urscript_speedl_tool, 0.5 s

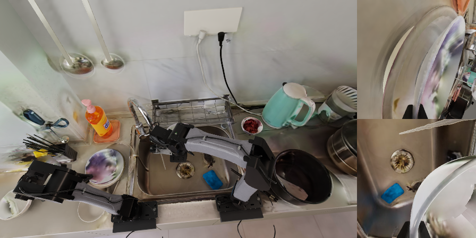R -16 740 341, 2 95 31, 3 -32 95, 11. L -443 849 264, 55 64 54, 42 -77 48, 6. Camera 902, -2 82 57, 100 3 0

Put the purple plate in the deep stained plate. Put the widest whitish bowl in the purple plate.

speedl(in_tool([0.141, -0.012, -0.030, -0.06, 0.23, -0.59]), a=5) # right
rq_move(255) # right
speedl(in_tool([0.000, 0.009, -0.008, -0.01, 0.01, 0.00]), a=5) # left
rq_move(197) # left
